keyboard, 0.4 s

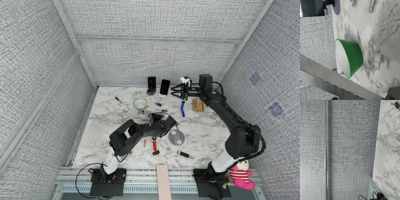R 152 554 502, -96 20 20, 22 97 6, 40. L 42 788 471, -31 41 86, 3 91 -42, 18. Camera 882, 2 79 62, 100 -2 0

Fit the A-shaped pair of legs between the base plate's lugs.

R> d11 f47 w9 i13 q6 l7 L> f1 x4
